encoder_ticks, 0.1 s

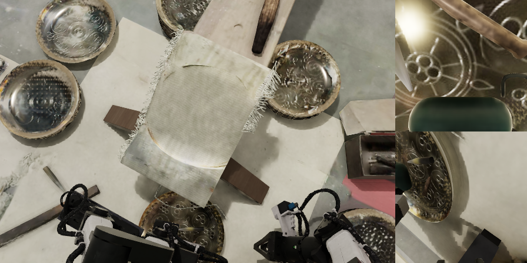R joints -22 108 41 -56 -20 -44, 141 -193 135, -34 51 -79, 17 -79 -59, 22. L joints -80 112 18 4 0 -6, 26 41 35, -1 0 -100, -96 -27 1, 65. Camera 155 2 1039, 20 10 -98, 47 -88 0
1798,3277,2516,1415,1816,1545,22,1135,3318,2253,2089,2052,1982,65

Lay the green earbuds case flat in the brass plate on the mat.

1798,3277,2516,1415,1816,1545,22,1136,3345,2257,2117,2051,1988,77
